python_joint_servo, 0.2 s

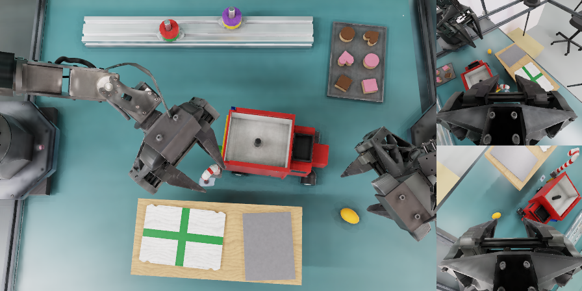R joints 19 -33 58 2 35 -24, -89 -220 125, -16 47 -87, 76 62 19, 68. L joints 4 -4 31 -63 37 87, -76 28 196, -49 -63 -60, -79 62 0, 41. Camera -167 -9 796, 23 4 -97, 1 -100 -4
right.servo_j([0.337, -0.582, 1.015, 0.041, 0.611, -0.426])
right.gripper.move(0.068)
left.servo_j([0.077, -0.069, 0.533, -1.108, 0.643, 1.521])
left.gripper.move(0.041)

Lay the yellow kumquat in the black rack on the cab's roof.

right.servo_j([0.396, -0.446, 0.927, 0.021, 0.715, -0.444])
right.gripper.move(0.063)
left.servo_j([0.086, -0.074, 0.515, -1.111, 0.656, 1.517])
left.gripper.move(0.040)
